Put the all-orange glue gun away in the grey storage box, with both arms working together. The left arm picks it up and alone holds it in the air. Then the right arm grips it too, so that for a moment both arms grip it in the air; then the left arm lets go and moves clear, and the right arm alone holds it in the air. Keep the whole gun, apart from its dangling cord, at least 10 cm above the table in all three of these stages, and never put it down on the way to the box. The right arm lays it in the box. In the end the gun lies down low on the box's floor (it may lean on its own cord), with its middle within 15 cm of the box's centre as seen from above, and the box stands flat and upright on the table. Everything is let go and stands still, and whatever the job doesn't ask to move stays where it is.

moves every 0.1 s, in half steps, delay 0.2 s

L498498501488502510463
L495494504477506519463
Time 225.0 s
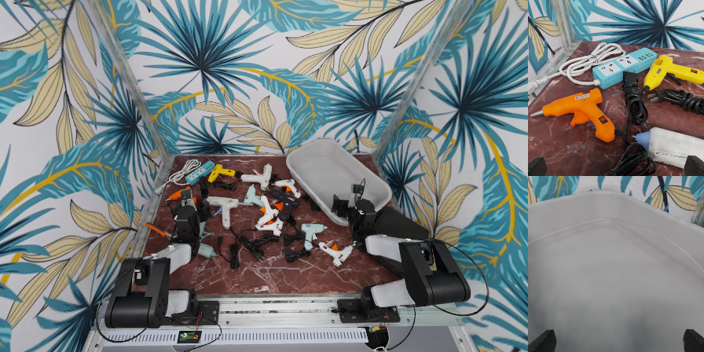C550 R590690381506532595600501494093 L430690373478535591597501523093

L489486509467510527481
L483476514466512531500
L475484513461514532500
L470498511454518532500
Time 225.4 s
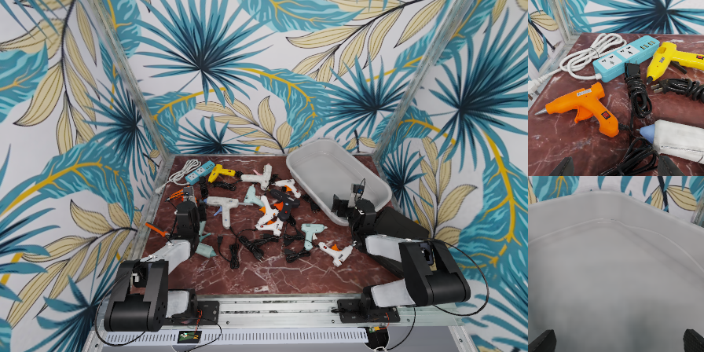C550 R590690381506532595600501494093 L429689375477543587597512520057

L469504513453520531500
L470510517449524529500
L470518517449526526500
L468516518448528525500
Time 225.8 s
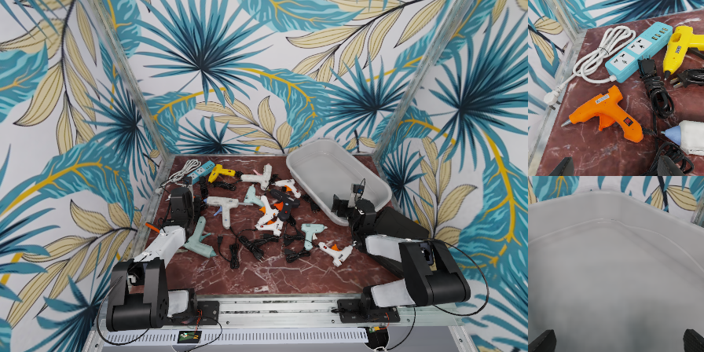C550 R590690381506532595600501494093 L424686378474554580595528512057

L466514518448530522500
L466512518450530521500
L466514518450532518500
L467516514450534515500
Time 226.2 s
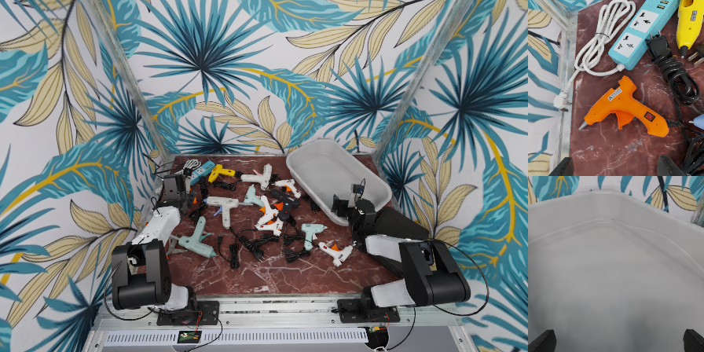C550 R590690381506532595600501494093 L417687382474568569592540494057

L467518514450534512500
L468518511449536511500
L471520508449538508500
L475520505450538505500
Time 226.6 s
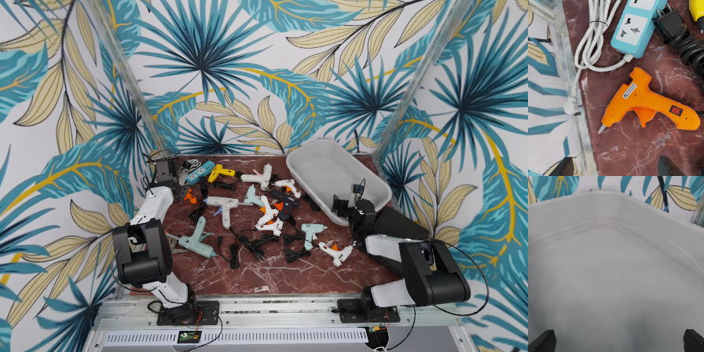C550 R590690381506532595600501494093 L410687388476580555586544474057

L479522499449538501500
L482524497449538498500
L485526491449540495500
L489530486448540491500
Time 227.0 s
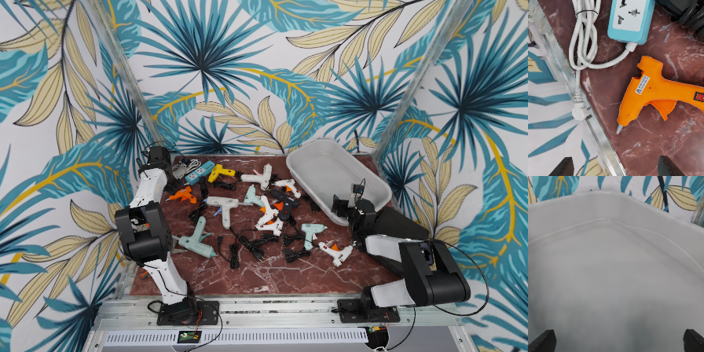C550 R590690381506532595600501494093 L403688394480590539577539449057

L494532479449542488500
L497532477449542485500
L504540471456532484500
L509542467467522485500
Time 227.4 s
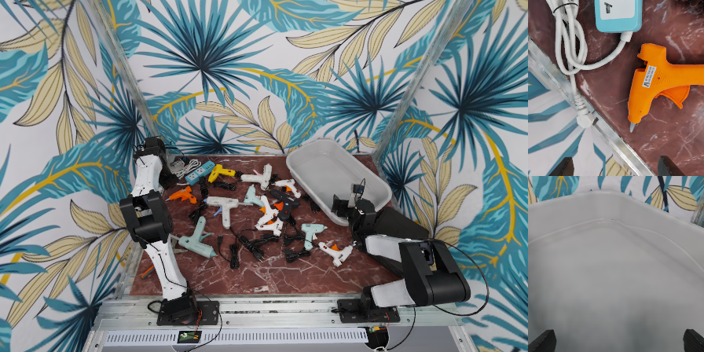C550 R590690381506532595600501494093 L399690397485595526567529432057

L515542465473514486500
L511532476483510488500
L506530485487508490500
L504530489490506490500
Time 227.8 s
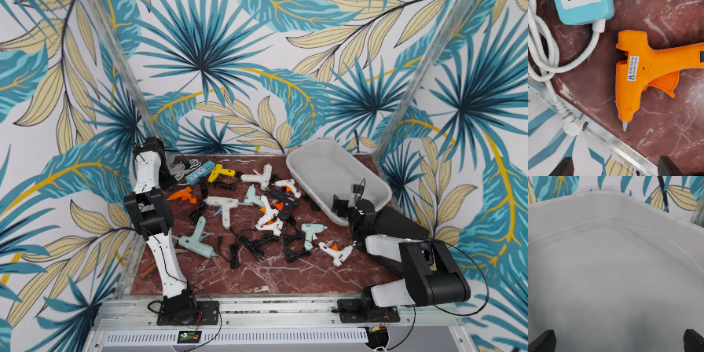C550 R590690381506532595600501494093 L399695395490599514560517422057

L502528493491506489500
L502528496492504491500
L503522495492504491500
L505516493494502492500
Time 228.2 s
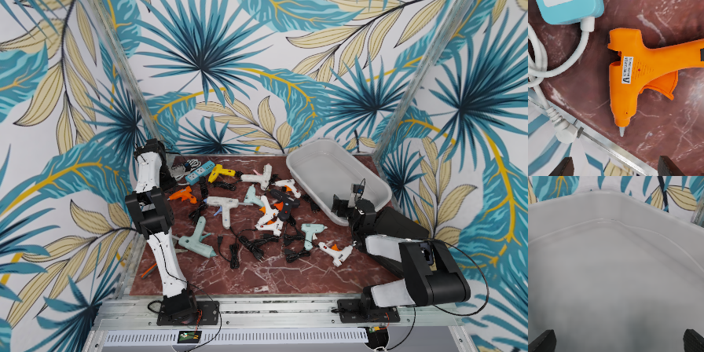C550 R590690381506532595600501494093 L398698395491599512559515420057

L505510493495502491500
L506508492495502491500
L506508492496502493500
L505508491495502491500
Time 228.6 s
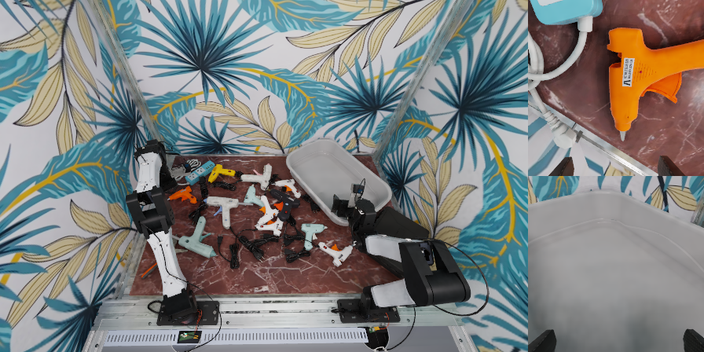C550 R590690381506532595600501494093 L398699395492599511558514420057

L505508491494502492500
L505508491494500492500
L505508491495500494500
L507510489494500492500
L507512489494500492500
L507512489494500492500
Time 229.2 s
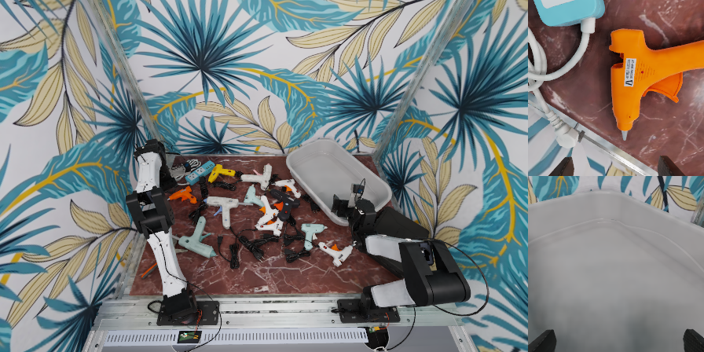C550 R590690381506532595600501494093 L398699396492599512558514420057

L507512489494500492500
L508536494492502491500
L509558495491502492500
L507558496491502492500
L507562496492502494500
L507554502495502494500
L507550502498502494500
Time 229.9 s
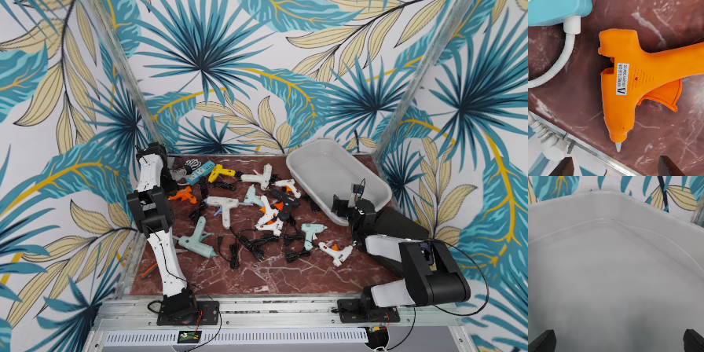C550 R590690381506532595600501494093 L398704395494599508558511419057

L505540503
L507538502
L507534502
L507536499
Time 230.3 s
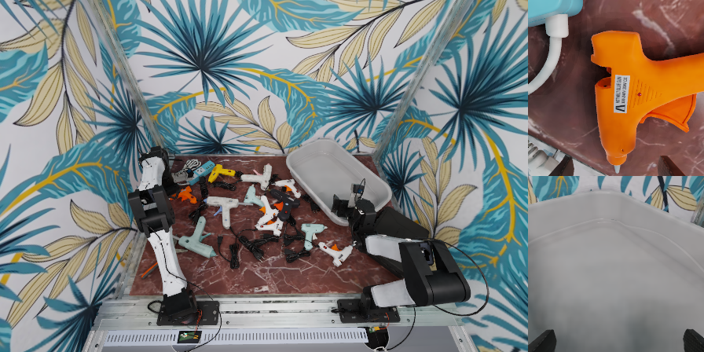C550 R590690381506532595600501494093 L398709396494599508558510419057

L507538496496502495500
L507538496496502495500
L507536499496502495500
L507532499496502495500
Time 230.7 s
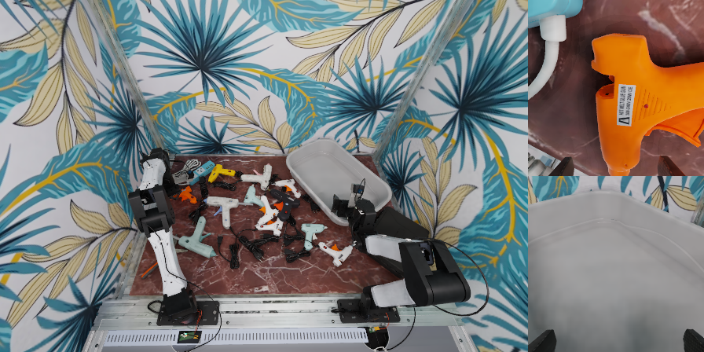C550 R590690381506532595600501494093 L398712396494599509558511419057

L507526496496502495500
L509522495496502495500
L509518495496502495500
L509516495496502495500
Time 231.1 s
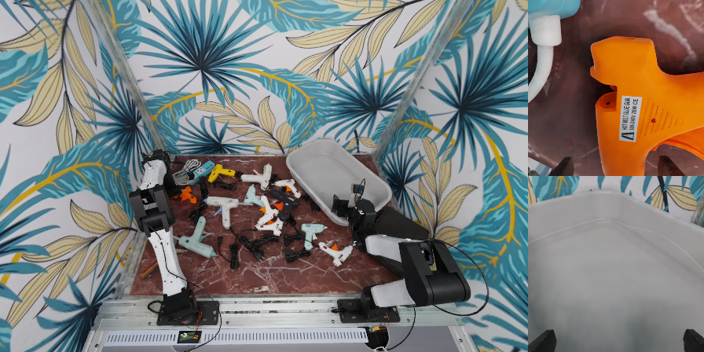C550 R590690381506532595600501494093 L398714397494599509558511419057

L509516492495502494500
L509516492495502494500
L509516492495502494500
L509516492495502494500
L509516492495502494500
L508514494496502495500
L505508496
L503502497
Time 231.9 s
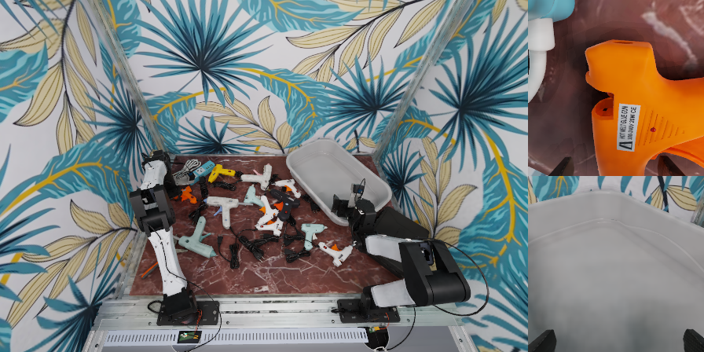C550 R590690381506532595600501494093 L398716397495600508558510419057

hold
hold
hold
hold
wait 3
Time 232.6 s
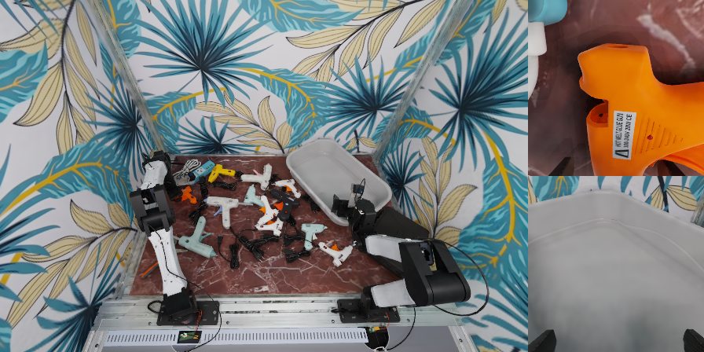C550 R590690381506532595600501494093 L399716396496600508557509418057

hold
hold
L500498500500500500460
L500498500500500500460
L500498500500500500462
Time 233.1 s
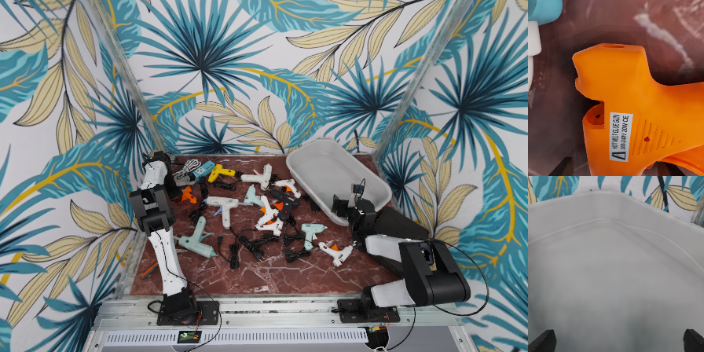C550 R590690381506532595600501494093 L399717396496600507557508418047

L500498500500500500472
L500498500500500500472
L500498500500500500472
L500474500
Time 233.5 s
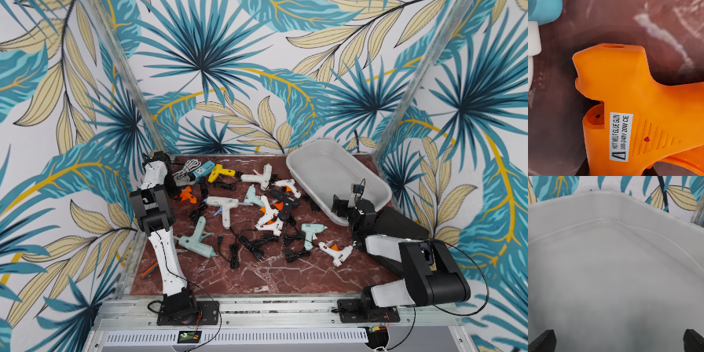C550 R590690381506532595600501494093 L399717396496600507557508418029

L500450500
R492488499502494509464 L501420502509498498490
R483476498505490516464 L503402503516498497490
R475464497506486523480 L504394499521498494490
R471452496510484528500 L504368502531498490490
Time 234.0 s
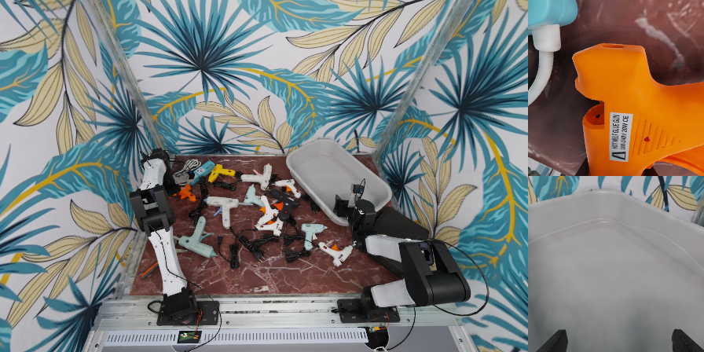C550 R590690381505532595600502494067 L399713396496600508557508418029

R467448494511482532500 L508350506541498490490
R468452495510482531500 L509356505542498489490
R461452490507478533500 L518364509547500485490
R456448487506476536500 L525372515550502482490
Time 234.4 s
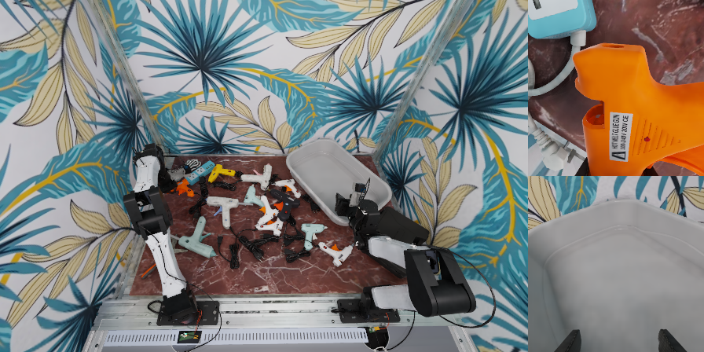C550 R586685380494529596599514502056 L400701395501599517559513420029

R463454489507480531500 L522396518544502485490
R457450486507478533500 L526392523547504482490
R452450482504474536500 L533388525555506478490
R444444476505470540500 L545388523558508473490
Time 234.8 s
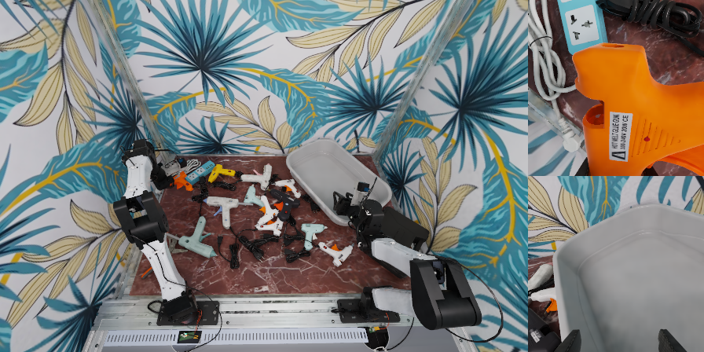C550 R581680378481525595595529511056 L403688395509594531560520423029

R439440473504468543500 L554380525561510471490
R433442469501466543500 L564380531566512470490
R429446467500464541500 L572388531564514468490
R427448464497464541500 L581398529562516465490
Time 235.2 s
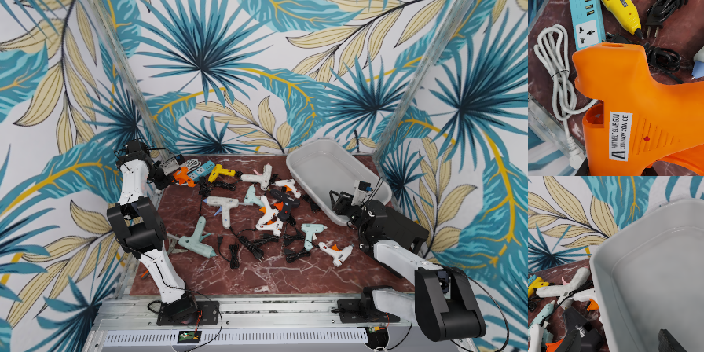C550 R573674375464518592585547524056 L410680395524583550561527425029

R420448462497462541500 L588398532562520465490
R421446461498462538500 L597402530560522466490
R424446461498462538500 L607402526560526466490
R443450472500470528500 L587406522552522475490
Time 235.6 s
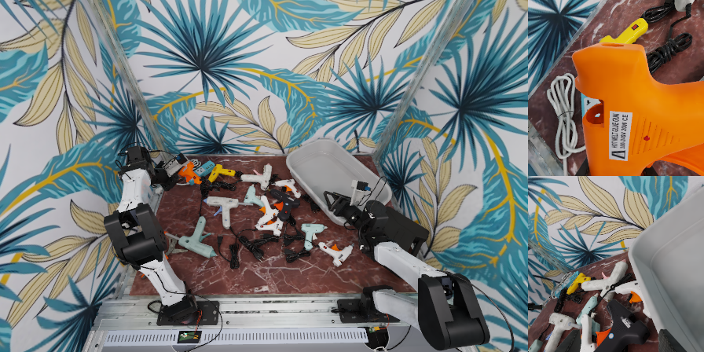C550 R564670371449513585571561533056 L419676396538570561562530427029

R446450472502470527500 L585406518549522475490
R444448473502470527500 L585408516549522475490
R446450475502472524500 L583414510546520478490
R444452476501472523500 L592414505543524477490
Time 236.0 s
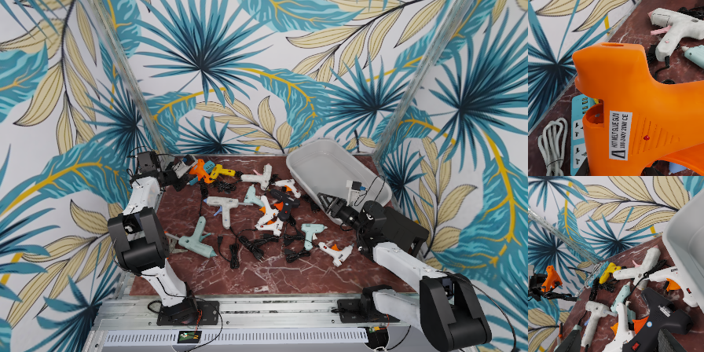C550 R556667367436509577557572539056 L432674398552554566559532426029

R444454479499472521500 L593412504545526479490
R445454480499472521500 L591412501545524479490
R446454482499472521500 L597416495543526477490
R448454483499472521500 L597416493542526479490
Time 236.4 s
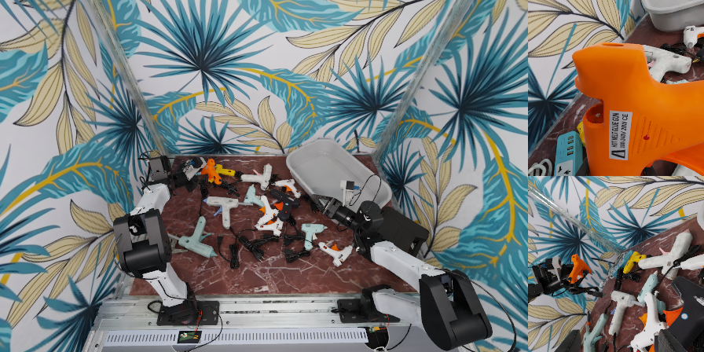C550 R548664363426504568544579543056 L445673398564540565556534424029

R445454483499470521500 L599414491542528479490
R445454483498470520500 L599414486543528480490
R446456485498470520500 L598420484540528480490
R448456483500470518500 L597428480538528480490
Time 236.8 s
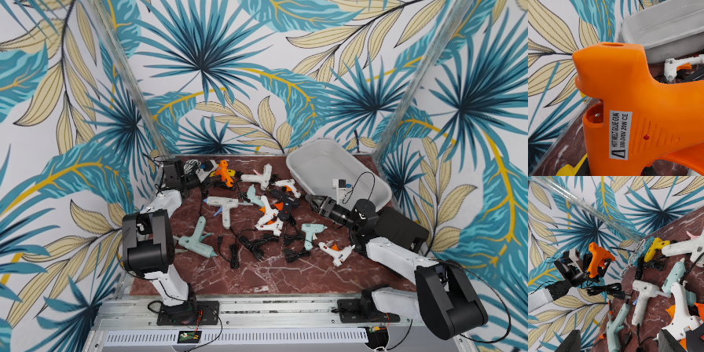C550 R541663361418501558531585543056 L460671397575527560550536421029

R461462488501476514500 L570436487531520485490
R460462489500476513500 L567448487529520484490
R458462490500474513500 L571456483527520486490
R450462489499470514500 L583462478526524484490
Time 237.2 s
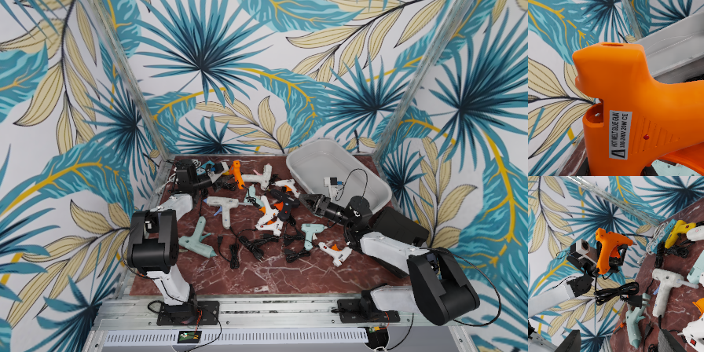C550 R534661360412497548519589541056 L474665394584514552543542420029

R461468490499476511500 L569462480523520487490
R462470492499476511500 L568460478523518487490
R461468493499474511500 L568458476523518487490
R455470496496472511500 L577460474524520485490
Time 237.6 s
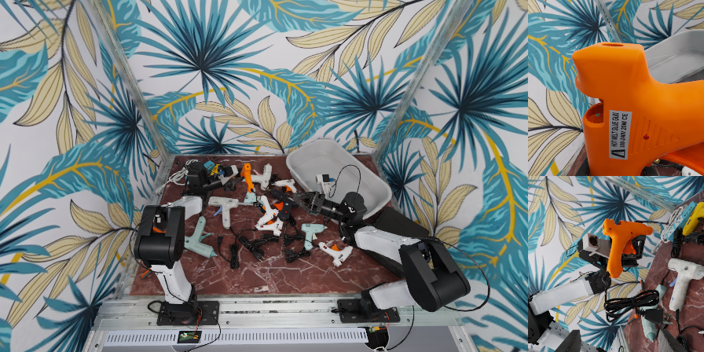C550 R529659360408494538511591539056 L486665391590506543536545418029

R462472495498476510500 L565464475521518488490
R475474492501484507500 L553464477520516489490
R488476492504490505500 L542460481520512489490
R492478494505494503500 L540460483518510490490
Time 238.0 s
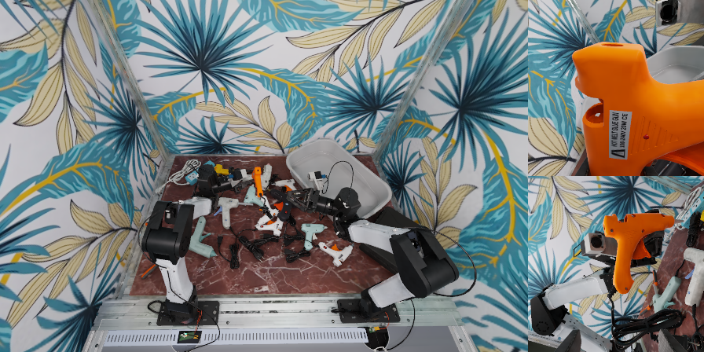C550 R524658360404492528503593536056 L497664387594500533529548417029

R491480495505494503500 L539462484518510490490
R492478496507496502500 L534462488516508492490
R492480496508496504500 L525460493516506492490
R493480498507496502500 L522460495515504493490
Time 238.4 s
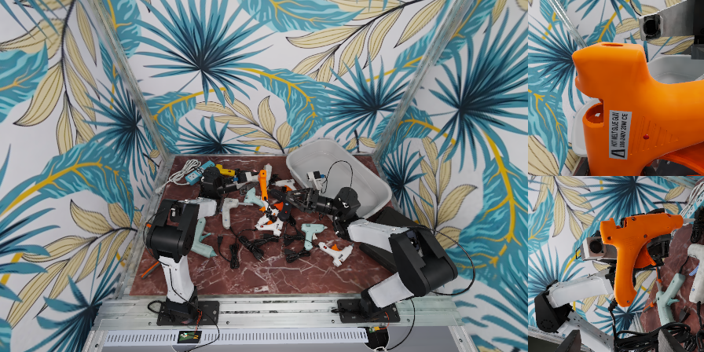C550 R523658360404492526502594535056 L503664385596497527525550417029

R493480498507496502500 L523458497516504492490
R493482498507496502500 L523458497516504492490
R493482498507498502500 L523460497514504491490
R493484498505498503500 L517462499512502493490
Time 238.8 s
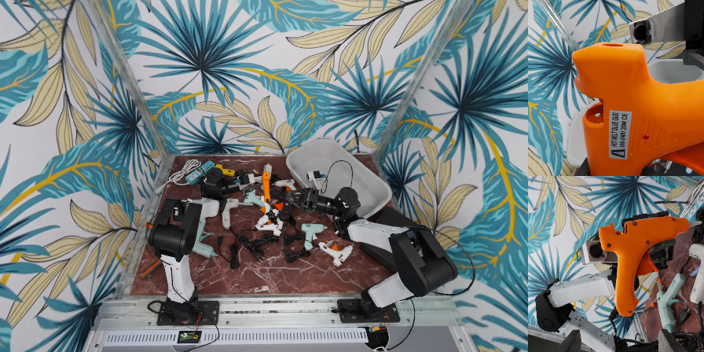C550 R523657360404491526501594535056 L506664383597495523522551417029

R493484498505498503500 L511462501512500493490
R493484498507498502500 L507462502512500493490
R493486498506498501500 L504462505512498493490
R493486498506496501500 L505464503511498494490
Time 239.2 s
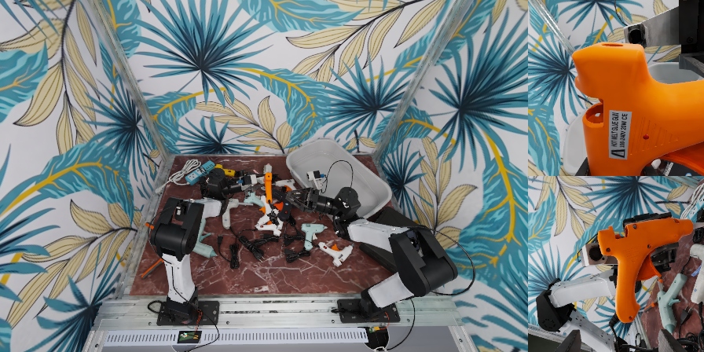C550 R523657359404491526501594535056 L507664382598495521521552417029

R493486498506496501500 L505464506511498494490
R493486498506498501500 L505464506511498494490
R493486498506498501500 L505464506511498494490
R493486498504498502500 L504464505511498494490
R493486498506498501500 L504464505511498494490
R493486498506498501500 L505470503508498494490
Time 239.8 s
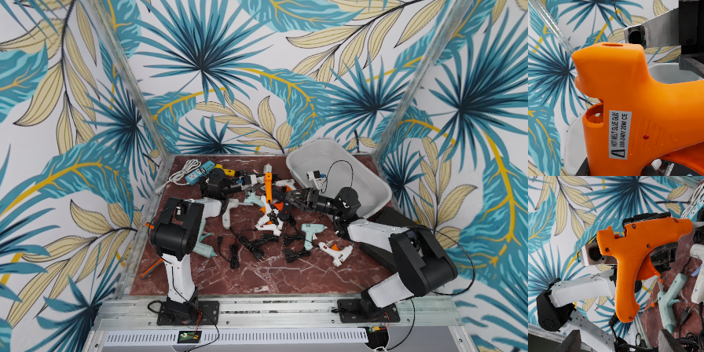C550 R523657359404491526501594535056 L508663382598494521521553418029

R493486498506498501500 L504474502508498494490
R493486498506498501500 L504474502506498495490
R493486498506498501500 L503476503506498495490
R493486498504498502500 L504478502506498495490
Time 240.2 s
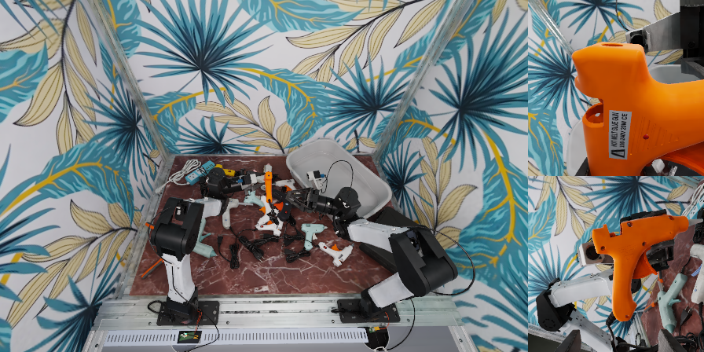C550 R523657359404491526501594535056 L508662382598493521521554418029

R496490498 L503478503506498495490
R499494498 L504478502506498495490
R500494500 L504480502506498495490
R500494500 L504480502505498496490
